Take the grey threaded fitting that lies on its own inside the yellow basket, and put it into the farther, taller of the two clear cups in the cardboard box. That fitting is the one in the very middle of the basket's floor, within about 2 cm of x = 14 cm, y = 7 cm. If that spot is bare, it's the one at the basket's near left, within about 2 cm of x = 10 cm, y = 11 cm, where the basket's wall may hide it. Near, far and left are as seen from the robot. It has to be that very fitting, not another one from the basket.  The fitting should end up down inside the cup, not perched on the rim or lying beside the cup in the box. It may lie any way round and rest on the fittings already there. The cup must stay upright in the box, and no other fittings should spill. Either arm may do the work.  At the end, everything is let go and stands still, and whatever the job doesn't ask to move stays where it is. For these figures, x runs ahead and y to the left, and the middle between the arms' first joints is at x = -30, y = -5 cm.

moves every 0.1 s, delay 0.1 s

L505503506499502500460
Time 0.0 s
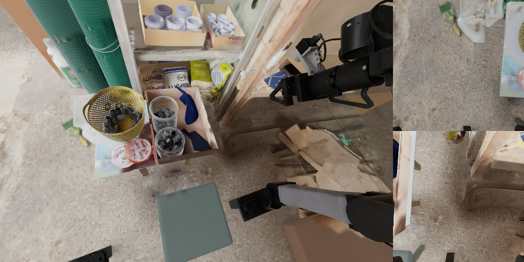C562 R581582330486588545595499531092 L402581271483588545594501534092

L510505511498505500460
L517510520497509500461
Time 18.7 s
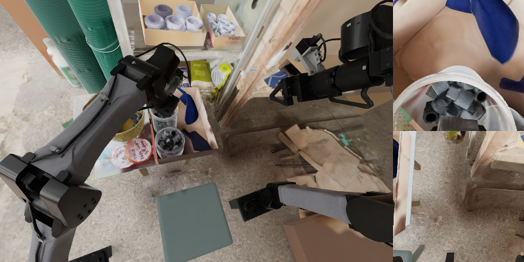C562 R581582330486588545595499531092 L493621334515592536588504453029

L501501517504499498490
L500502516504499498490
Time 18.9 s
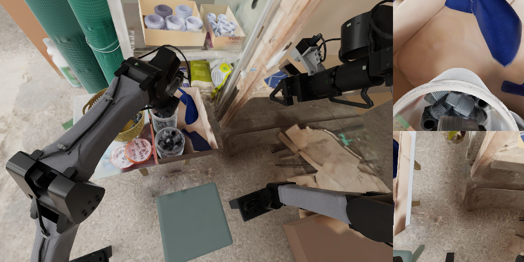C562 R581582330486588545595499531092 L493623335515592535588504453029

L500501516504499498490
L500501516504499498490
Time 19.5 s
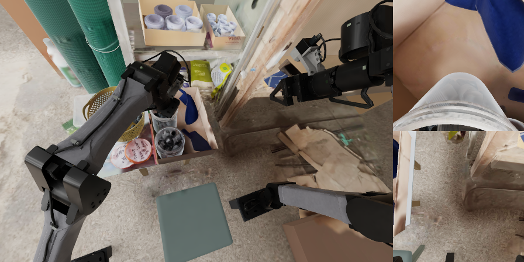C562 R581582330486588545595499531092 L493629337514593534589504454029

L500493510504499498490
L500492510504499498490
L500492510504499498490
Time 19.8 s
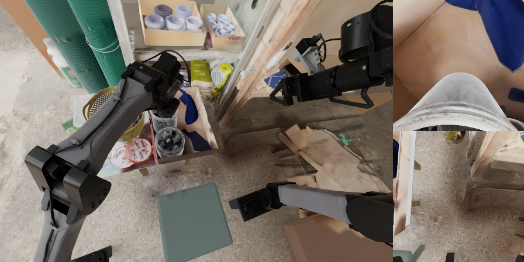C562 R581582330486588545595499531092 L493629337514593534589504454029

L500492510504499498490
L500492509504499498490
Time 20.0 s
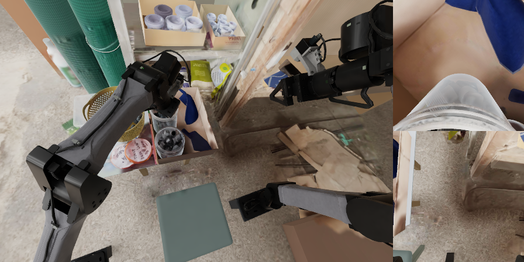C562 R581582330486588545595499531092 L493629338514593534589504454029

L500491508504499498490
L500491508504499498490
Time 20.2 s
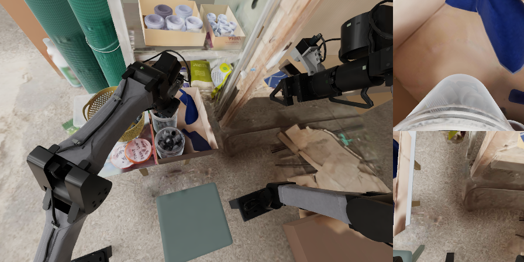C562 R581582330486588545595499531092 L493629338514593534589504454029

L500492508504499498490
L500491508504499498490
L500491508504499498490
L499491508504499498490
L499491508504499498490
L500491508504499498514
L500491508504499498507
L500491508504499498506
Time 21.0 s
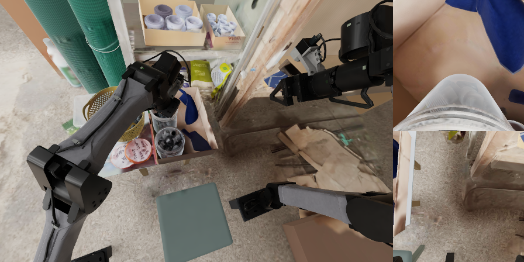C562 R581582330486588545595499531092 L493629338514593534589504454033

L501492508504500498500
L501492507504500498500
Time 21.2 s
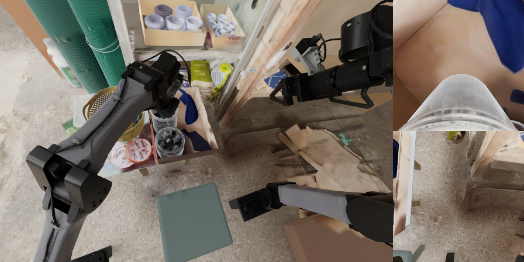C562 R581582330486588545595499531092 L493629338513593534589504454036

L501492507504500498500
L501492507504500498500
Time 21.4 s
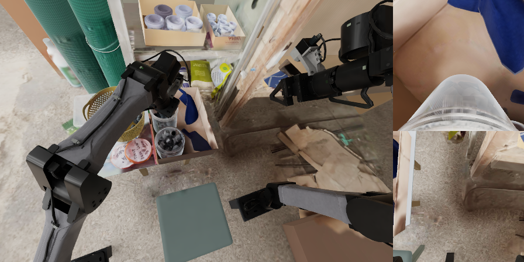C562 R581582330486588545595499531092 L493629338513593534589504454036

L502492507504500498500
L502492506504500498500
L502484505505500497500
L502477504506500497500
L501468502507500496500
L501458499509500496500
L500450496510500495500
L498441493511500495500
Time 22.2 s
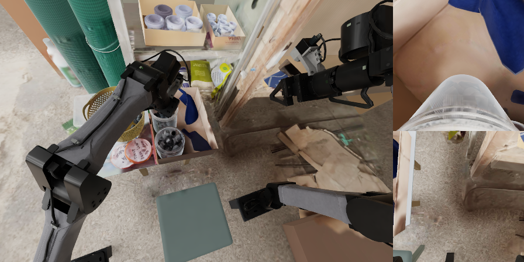C562 R581582330486588545595499531092 L493628338513593534589504454036

L496436492512500494500
L496437490511500494500
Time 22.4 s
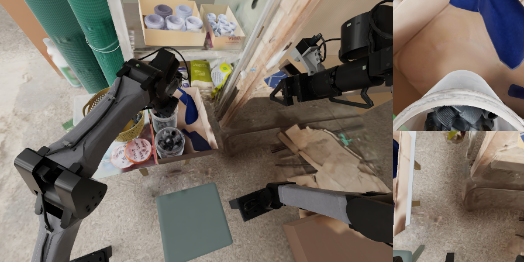C562 R581582330486588545595499531092 L492624337514592536589504454036

L494443486510500495500
L493447484509500496500
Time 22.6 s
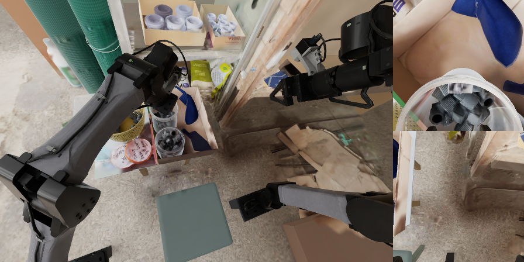C562 R581582330486588545595499531092 L491618335515591539589505455036

L490452480507500496500
L490451480508500496500
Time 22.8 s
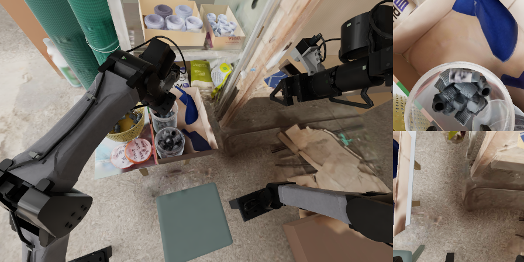C562 R581582330486588545595499531092 L490614332515591539589505455036

L489455480508500496500
L491457481508500496500
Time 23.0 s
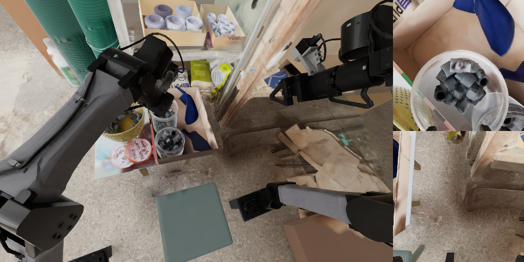C562 R581582330486588545595499531092 L488611329515591540589505455036

L494464489507500496500
L498469496507500496500
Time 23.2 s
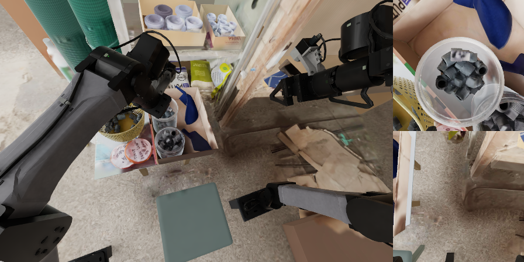C562 R581582330486588545595499531092 L487608326516590540589505455036

L499474498507500497500
L499475499506500497500
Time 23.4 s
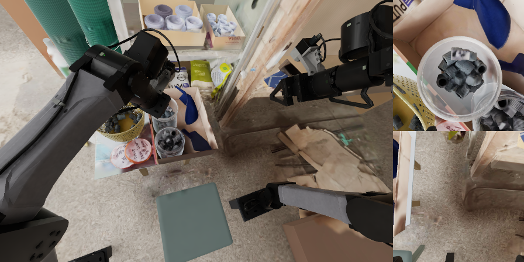C562 R581582330486588545595499531092 L487607325516590540589505455036

L499475499506500497500
L499475499506500497500
L499475499507500497500
L499475499507500497500
L499476499506500497500
L500478499506500497500
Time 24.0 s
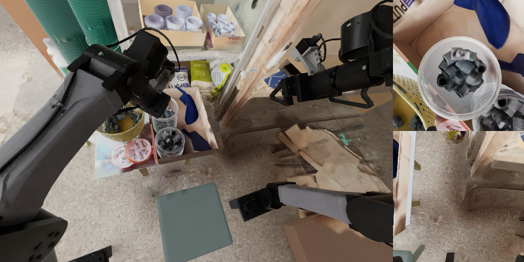C562 R581582330486588545595499531092 L487606325516590541589505455036

L500480500506500497500
L500480500505500497500
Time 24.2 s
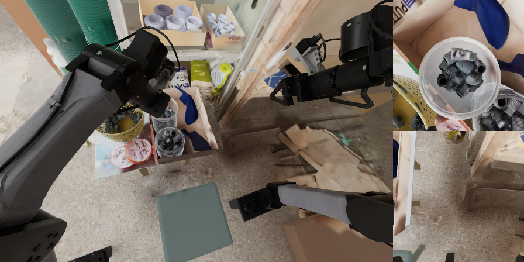C562 R581582330486588545595499531092 L487606325516590541589505455036

L500480500505500497500
L500481500505500497500
L500480500506500497500
L500480500505500497500
L500480500505500497500
L500480500506500497500
L500480500506500497500
L500481500505500497500
L500481500505500497500
L500481500505500497500
L500481500505500497500
L500480500505500497500
L500482500505500497500
L500485501505500498500
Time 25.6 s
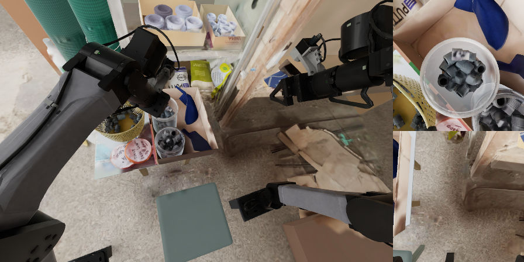C562 R581582330486588545595499531092 L487604325517589542589505455036

L500489501504500498500
L501493502503500498500
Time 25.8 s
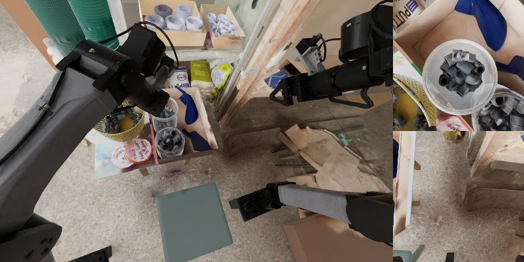C562 R581582330486588545595499531092 L486602325517588544589505455036

L501495502
L501495503
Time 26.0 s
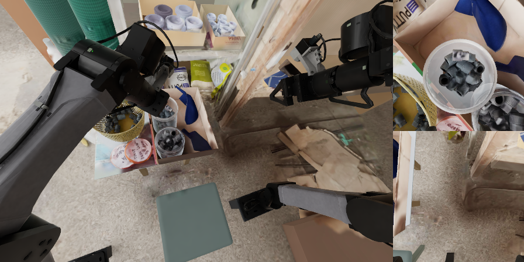C562 R581582330486588545595499531092 L486602324517588544589505455036

done
